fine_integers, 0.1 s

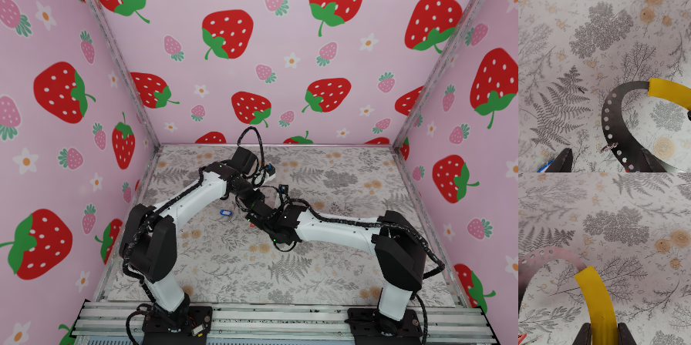R 291 -10 125, 69 -9 -72, -11 -99 1, 19. L 344 72 152, 29 -39 -88, -80 -60 0, 48. Camera -146 47 880, 64 2 -77, 2 -100 -1
29115,-1037,12489,28554,-1552,11568,1887,34407,7180,15192,25448,-12679,6492,4772

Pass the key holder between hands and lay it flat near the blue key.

29117,-1035,12490,28555,-1553,11569,0,34871,6057,14083,25453,-12647,6430,4647
